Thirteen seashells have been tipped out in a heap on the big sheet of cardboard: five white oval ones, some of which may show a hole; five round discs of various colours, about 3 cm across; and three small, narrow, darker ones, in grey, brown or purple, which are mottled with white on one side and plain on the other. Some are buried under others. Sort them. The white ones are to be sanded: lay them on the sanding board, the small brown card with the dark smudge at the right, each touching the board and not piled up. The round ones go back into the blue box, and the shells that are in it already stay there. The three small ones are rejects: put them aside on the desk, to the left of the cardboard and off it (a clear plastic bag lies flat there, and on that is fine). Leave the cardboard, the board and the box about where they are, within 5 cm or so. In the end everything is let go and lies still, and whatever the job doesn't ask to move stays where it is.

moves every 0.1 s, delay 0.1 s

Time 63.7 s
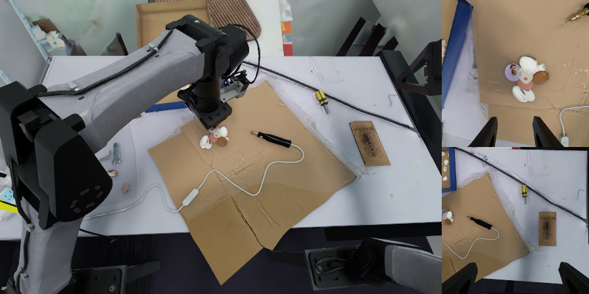C565 R585565311495588547600501509092 L496619322501600509566506425041

L509519492495470500500
L509521492494470500500
L509522492494470500500
L509525492494470501500
L509527491493470502500
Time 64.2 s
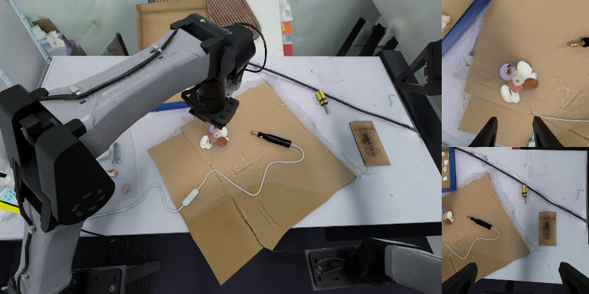C565 R585565311495588547600501509092 L500618320503600508588501452041

L509528491493470502500
L509527491493470502500
L508526491493469502500
L508526492494469503500
L508526492494470503500
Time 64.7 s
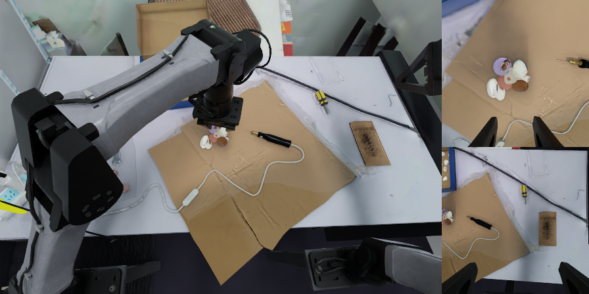C565 R585565311495588547600501509092 L503620318504600506599497485041

L507527491494470503500
L507527491493470503500
L504530493494478504500
L502534495495486504500
L499535496495493505500
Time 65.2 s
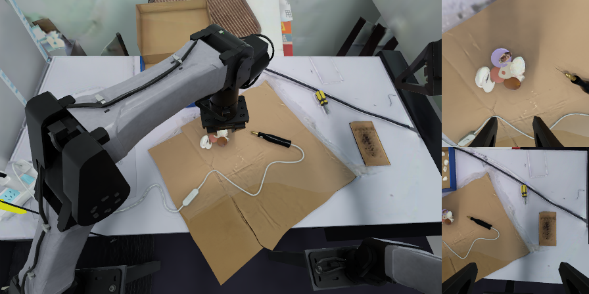C565 R585565311495588547600501509092 L506621316505600504598495517041

L499537497496496505500
L500538498496498505500
L500540498497499504500
L500539498497499504500
L500536498497500504500
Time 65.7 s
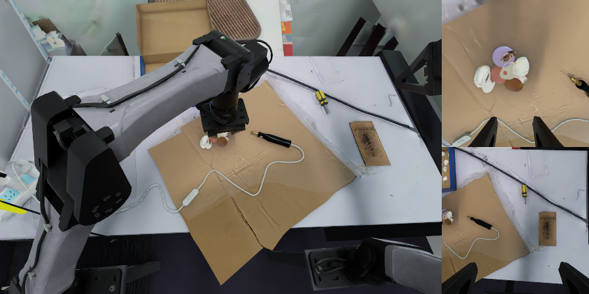C565 R585565311495588547600501509092 L506624316503600503598496521041

L502529500498500503500
L502527500498500503500
L501527499498500504500
L501527499498500504500
L500525498498500503500
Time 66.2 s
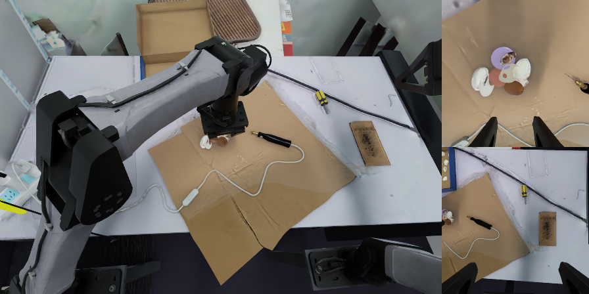C565 R585565311495588547600501509092 L506627316503600502598496521041

L499518498498500503500
L499508500
L500500502
L501496502
L501495503
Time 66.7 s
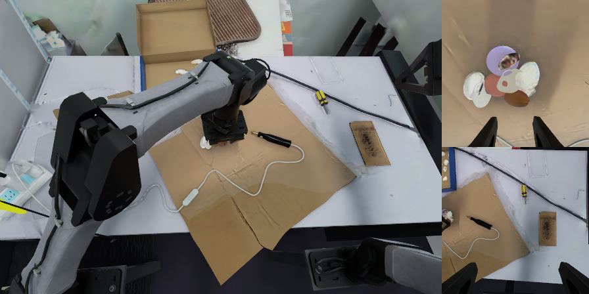C565 R585565311495588547600501509092 L506633314500600499598500521041

L501495503
L500496502
L499498501
L498499500
L498499500
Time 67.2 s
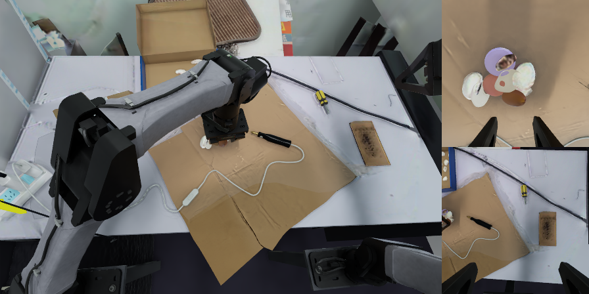C565 R585565311495588547600501509092 L506633315501600500598499521041

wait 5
L499505500
L499511501
L499512501
L499512501
L498511500
L498515500
L498518500
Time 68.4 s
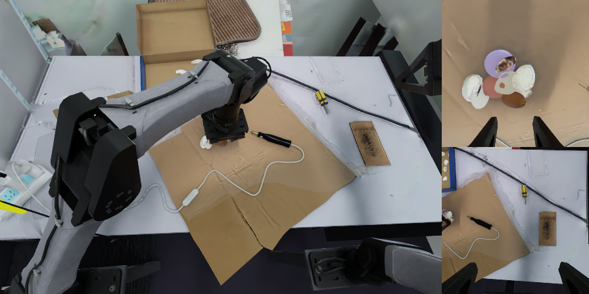C565 R585565311495588547600501509092 L506633315501600500598499521041

L499518500
L500514502
L500513501
L500513501
L498512503
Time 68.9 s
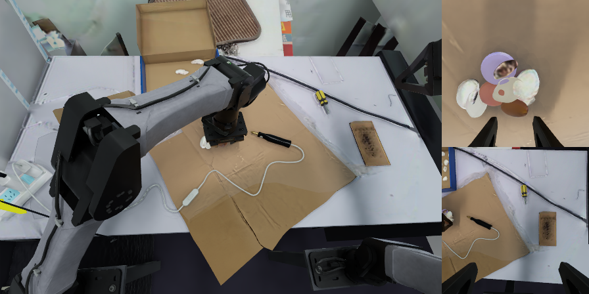C565 R585565311495588547600501509092 L506636315501600500598499521041

L498510506
L497508507
L499506506
L501502506
L501499506
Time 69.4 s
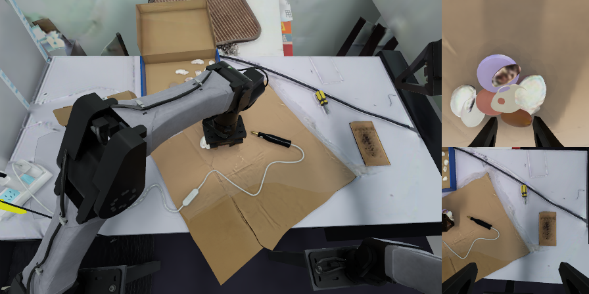C565 R585565311495588547600501509092 L506639315499600499598501521041

L500500506
L500500506
L500500505
L500500504
L499501502
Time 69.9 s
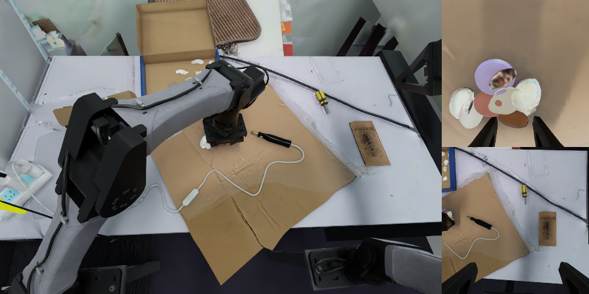C565 R585565311495588547600501509092 L506639316500600500598500521041

hold
hold
hold
L500503500
L500506500
L500506500
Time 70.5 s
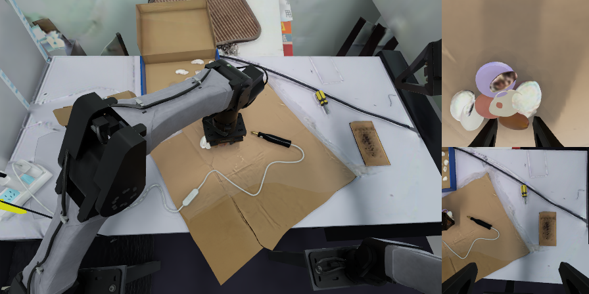C565 R585565311495588547600501509092 L506639317500600500598500521041

L499506499
L498506498499500500495
L498505497499500500495
L497504497499499501495
L497504496499499501495
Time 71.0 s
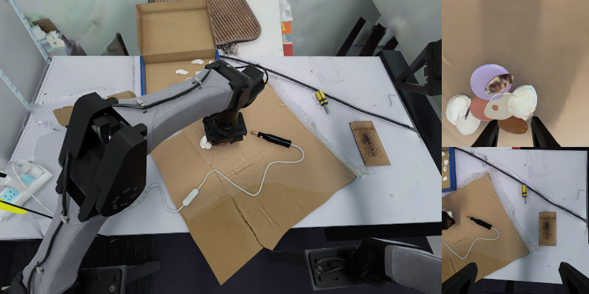C565 R585565311495588547600501509092 L507640317501600501598499521037

L498504497499499501495
L498504496499500500495
L498504496499500500495
L498504496499500500495
L498504496498500501495
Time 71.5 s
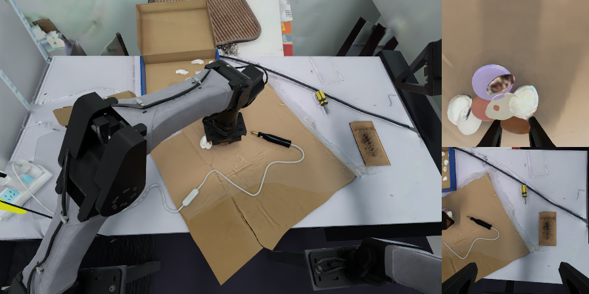C565 R585565311495588547600501509092 L506640317501600501598499521030

L498504496498500501495
L498504496498499501495
L499498496499499500508
L499492496
L498473497
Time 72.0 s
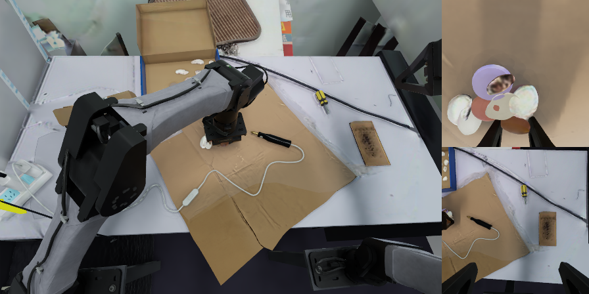C565 R585565311495588547600501509092 L506640317501600501598499521030

L498454497
L492439505501500499500
L484434510502500498500
L480454504
L483469497
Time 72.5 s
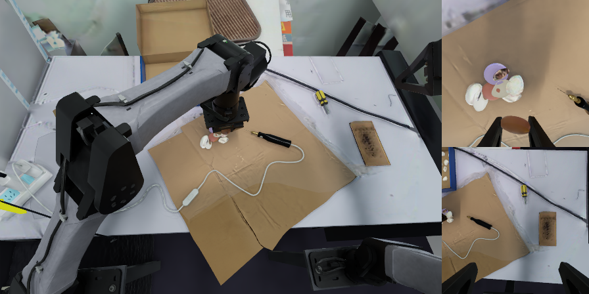C565 R585565311495588547600501509092 L506627322504600505598495521030

L491478492
L497479491
L500479493
L501481495
L502483497
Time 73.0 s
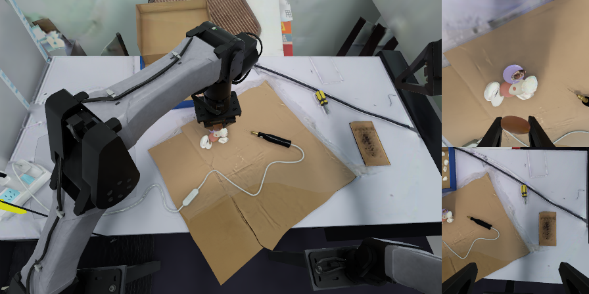C565 R585565311495588547600501509092 L502624322501600501597499522030

L502486497
L503489499
L503494500
hold
L501502500
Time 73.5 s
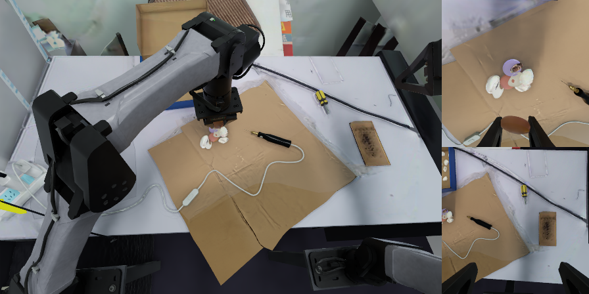C565 R585565311495588547600501509092 L502620321503600503598497521030

L500503500
L500503500
L500503500
L500503500
L500502500
L500502500
L500502500
L500502500
L500503500
L500502500
L501502500
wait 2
R488509501498498499460 L492500510502500499500
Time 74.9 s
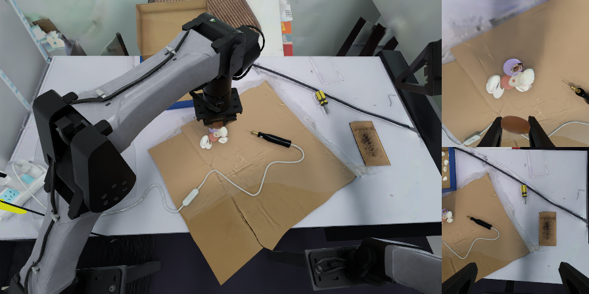C565 R585565311495588547600501509092 L502620321502600503598497521030

R476517503496496498460 L483500519503501499500
R467525504494495496467 L477498527505503499500
R479518505497498496486 L481494525505502499500
R482518507498500496493 L478492527506503499500
R480520509497500495500 L478492527507504499500
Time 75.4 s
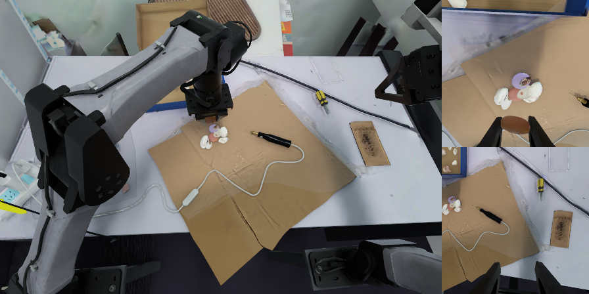C565 R574571310491591540598501519040 L496622326503600504598497521030

R473526510496499495500 L475492531508504499500
R469529511495498495500 L471492534508504499500
R471530511495499495500 L469492536509504500500
R472528511496499494500 L469493535509505500500
R471528511496498495500 L471492535509505501500
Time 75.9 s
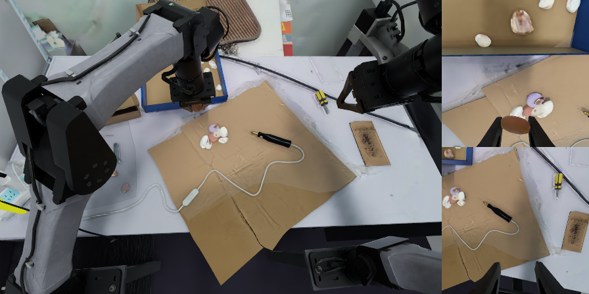C565 R561580311492594532596499526040 L487621335505600508598494517030

R470529511496498495500 L472492535509505501500
R470529511496498495500 L471492536510505501500
R469530510495497495500 L472493539511505501500
R469530509495497495500 L471496539511505501500
R468530509495497495500 L472496540511505501500
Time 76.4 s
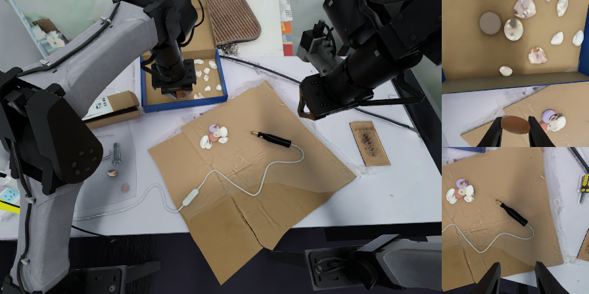C565 R546591313494597524594498534040 L476619345506599515599492512030

R479520508498499496500 L480499532509504501500
R478517509499498497500 L480501533509504501500
R475516511499498497500 L478505534509504502500
R468521511497496497500 L475506538510504501500
R464526511496495497500 L472512540510503501500
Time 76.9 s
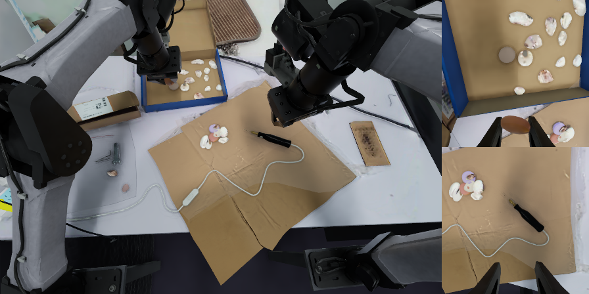C565 R535600314496599516591497540040 L467615354508597524599490507030

R464526510496495497500 L473519539509503502500
R464524509496495498500 L476525537508504502500
R463524508496495498500 L482533532506505502500
R463525506495494499500 L485540527505504502500
R463526505494494499500 L487545523503504502500
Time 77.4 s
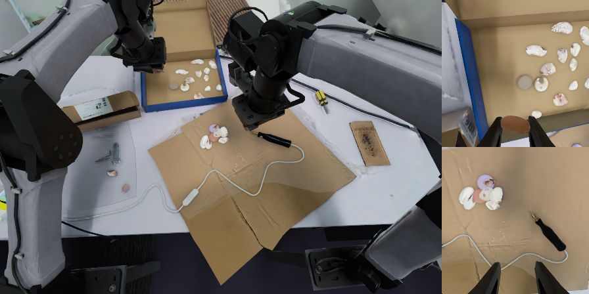C565 R521611316499599510587496548040 L458617364508594534599490503030

R468529504493494499500 L491548518501503502500
R473530502493495499500 L494544516502503502500
R479528499493495500500 L496541512
R483524498494495500500 L496538511
R485519499496495501500 L497531512
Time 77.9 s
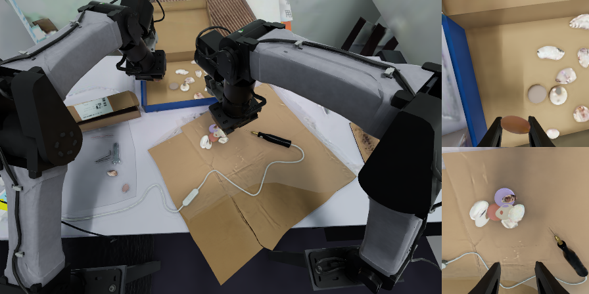C565 R511621319500600504585498553040 L455628366507594534600492500030

R488517499497496501500 L497529511
R492516499497497500500 L496530509
R494516498498497500500 L496530507
R496516497498498500500 L496528507
R497517496498498500500 L495529506
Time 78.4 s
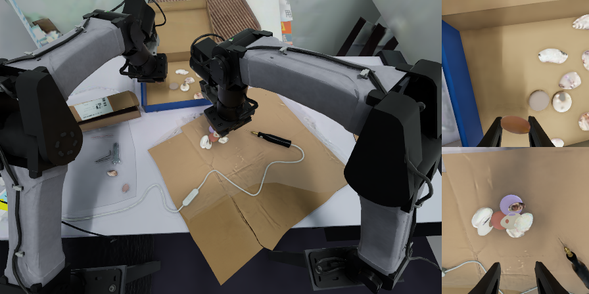C565 R508625319499600503584499555040 L456631368508593536600492499030

R499519494496498499500 L495530505
R500519494496498498500 L495529505
R499516494496498498500 L496526506
R500516493496498498500 L495525506
R501514492496498498500 L495524505
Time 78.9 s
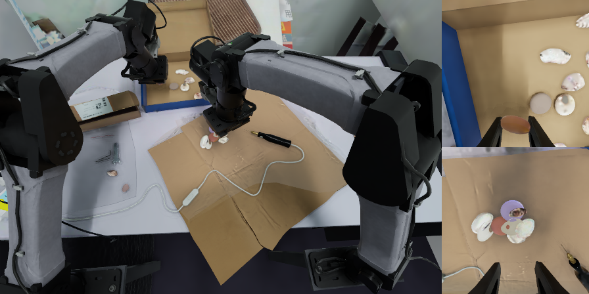C565 R507627320498600504584499555040 L456632368508593536600492499030

R501513492496498498500 L495524505
R502513492496498498500 L495524505498500501514
R501512492496498498500 L495521503498500501510
R501511492496498498500 L496511503
R501508494497498499500 L499498504
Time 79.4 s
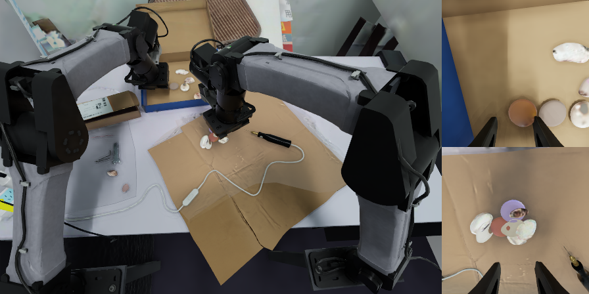C565 R507629319499600503583499555040 L455639368507594533600493499041

R501504496 L500497504
L500497503
L501498502
L501498502
L501498501
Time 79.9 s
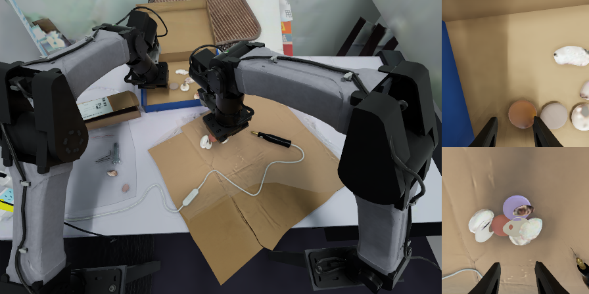C565 R507631318500600500582500557040 L454639369507594534600493499040

L501498500
L500498500
L500498500
L500498500
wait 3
R500511502 L500485499
R501523504 L500471500
R501522503 L500459499501500500500
R500516503 L499458495501500500500
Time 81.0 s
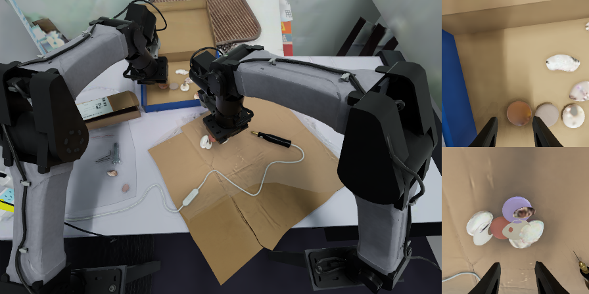C565 R507634318500600500582500557040 L455633371508592537600492498040

R498507503 L498473489
R498502504 L498471488
R499502503 L498462492501500500500
R500502502 L499458495503500499500
R500502501 L499463493
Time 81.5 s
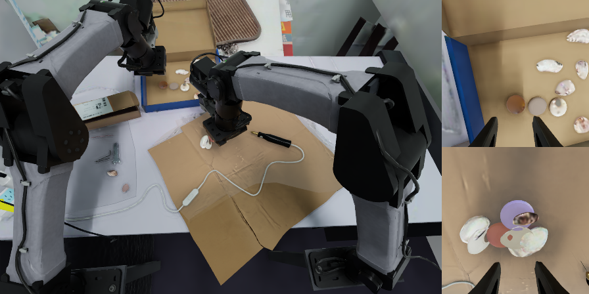C565 R507636318499600501582500557040 L455627371508592537600492498040

R500502501 L499468492
R501502500 L499469494
R501506500 L498474494
R501508500 L498475495
R501509500 L499474496503500500500
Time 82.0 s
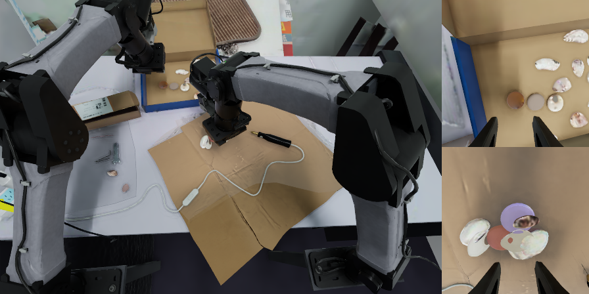C565 R507637319499600501582500557040 L455624370508593537600492499040

R501510500 L499474496503500500500
R501509500 L499476497503500500500
R501509500 L500482498
R501509500 L500494498
R501507500 L500503499
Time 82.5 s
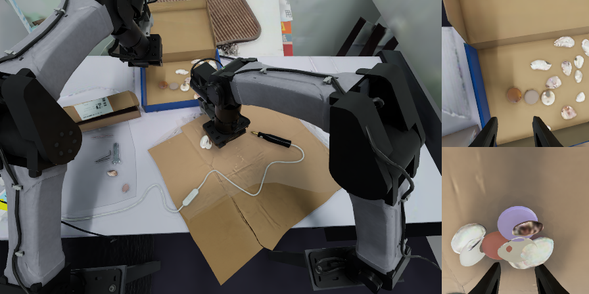C565 R507640318499600501582500557040 L455617370508591540600492498040

R502507499 L500506499
R502507499 L500506499
R502507499 L500506500
R502507499 L500505500
R502507499 L500505500
R502507499 L500505500
R502507499 L500505500
R502507499 L500505500
R502507499 L500505500
R502507499 L500505500
R502507499 L500505500
R502507499 L500505500
R502507499 L500504500
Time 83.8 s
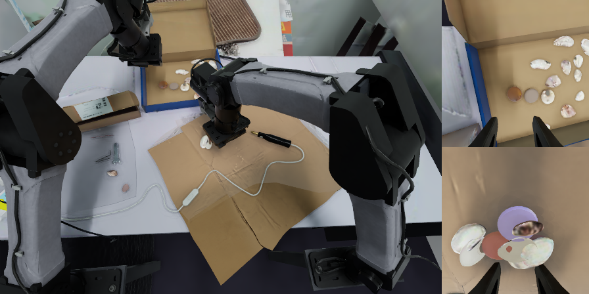C565 R507640318499600501582500557040 L455617369508592539600492498040

R502507499 L500504501
R502507499 L501503501
R502507499 L501502501
R502507499 L501502501
R502507499 L500502501
R502507499 L500502501
R502507499 L500502501
R502507499 L500502501
R502507499 L500502501
R502507499 L500502501
R502507499 L500502501
R500502501 L500502501
R499498503 L500502500
R499498503
R498498504
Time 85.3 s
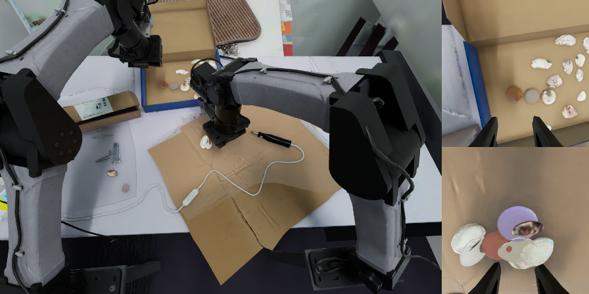C565 R507640318499600501582500557040 L455617369508592539600492498040

R499501504
R499504503
R499504503500501500495
R499504503500501500495
R499504502500500500495
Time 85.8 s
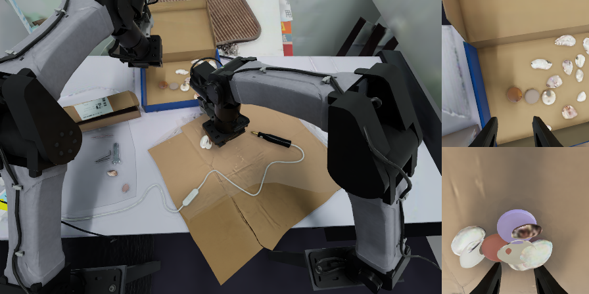C565 R507640319499600501582500557037 L455618369508592539600492498040

R498504502500500500495
R498504501500500500495
R497504501500500500495
R497504500500500500495
R497504500500500500495
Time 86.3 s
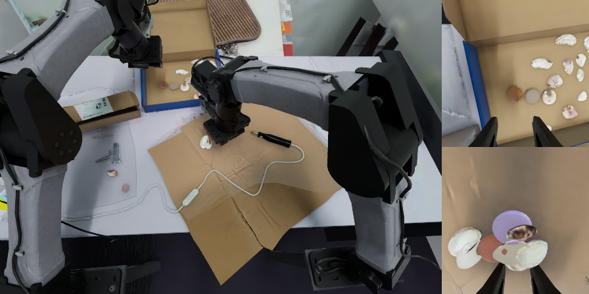C565 R507640320500600501582500557028 L455618369508592539600492498040

R498504500500500500495
R498503500500500500495
R498503499499500500495
R498504499499500500495
R498503499499500500495
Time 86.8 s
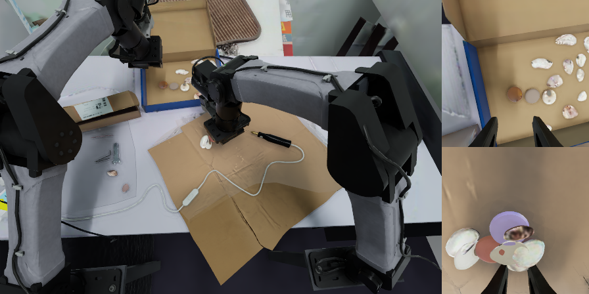C565 R507640320500600501583500556023 L455618369508592539600492498040

R498503499500500500508
R498497499
R498491499
R498476499
R498462499
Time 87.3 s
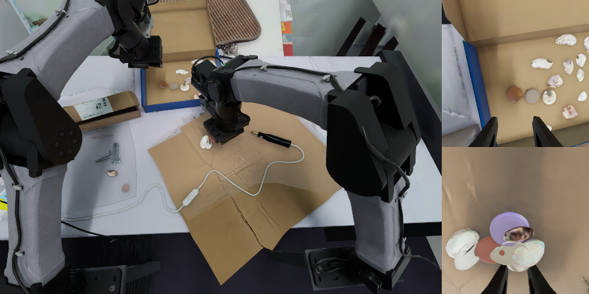C565 R507640320500600501583500556023 L455618369508592539600492498040

R500449497
R503442493
R505453490
R507466488497500498500
R508477487497500498500
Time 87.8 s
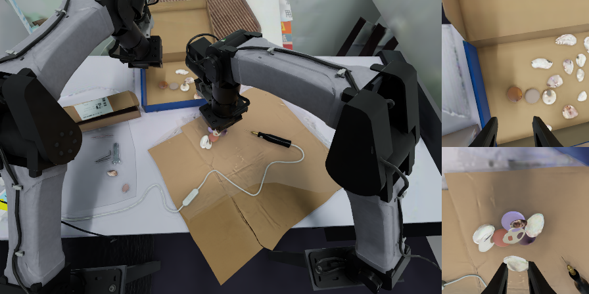C565 R505628323498600502583500556023 L455618369508592539600492498040

R506480488
R504481491
R503481493
R502481494
R500482497
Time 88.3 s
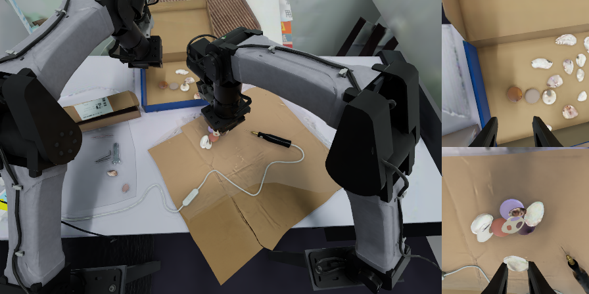C565 R507627321501600499582500557023 L455618369508592539600492498040

R499485499
R499490500
R500497500
R500502500
R500503500
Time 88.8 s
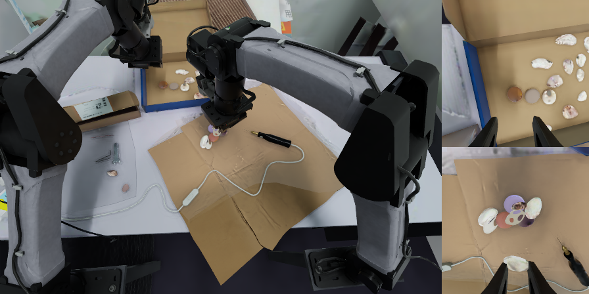C565 R507622320500600501582500557023 L455618369508592539600492498040

R500503500
R500503500
R500503500
R500503500
R500503500
R500503500
R500503500
R500503500
R500503500
R500503500
R500502500
R500503500
R515503500500502500500
R530503500500504500500
R542500501501505500500
R530490509504504503500
R529487514506504504500
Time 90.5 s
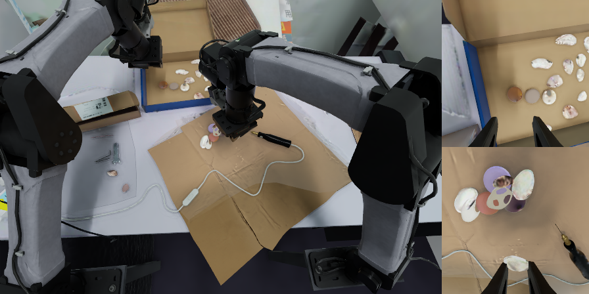C565 R516626316504600495585499553023 L455618369508592539600492498040

R531490512506503504500
R540495507504503502500
R531494509504502502500
R530493511505502503500
R532494509506502503500
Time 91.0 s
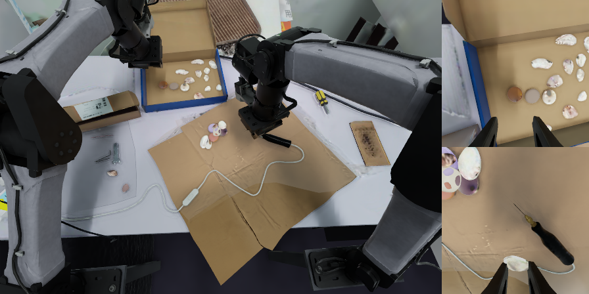C565 R529625318502600496588500547023 L455618369508592539600492498040

R540495507505503502500
R545493509505504502500
R544493510505503502500
R545495508505503501500
R530496507505501501500
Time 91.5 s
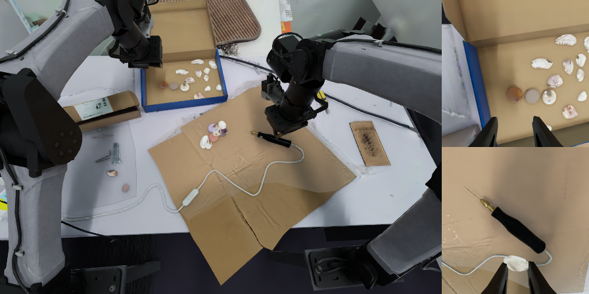C565 R545625318501600496592500540023 L455618369508592539600492498040

R531496507505501501500
R534496507505501501500
R543496506504502500500
R548495507504503500500
R547496506504502500500
